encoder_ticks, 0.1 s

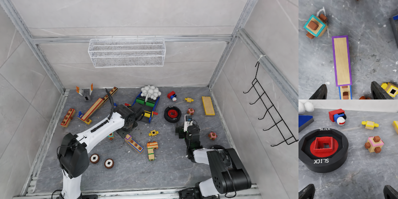R joints 6 88 20 43 8 1, 379 -290 67, 90 -5 -44, -3 -100 6, 90. L joints -42 116 102 -73 -14 -88, 329 66 115, 21 13 -97, 72 -69 6, 59. Camera -67 -30 912, 61 -4 -79, -5 -100 2
2117,3054,2280,2532,2137,2054,90,1569,3367,3213,1222,1893,1051,59

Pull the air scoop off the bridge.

2117,3054,2280,2532,2137,2054,90,1563,3395,3235,1170,1921,1021,59
